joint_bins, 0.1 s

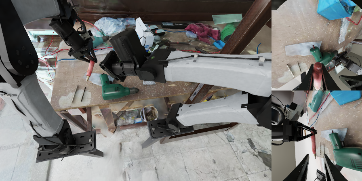R joints 50 66 41 -11 4 75, 240 42 166, 58 57 -58, -18 -60 -78, 38. L joints -8 107 89 -75 27 5, 326 96 123, -10 -44 -89, -19 -87 45, 20. Camera -95 15 525, 50 -18 -85, -19 -98 9

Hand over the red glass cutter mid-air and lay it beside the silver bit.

128 128 128 128 128 128 105 130 125 123 132 120 130 0
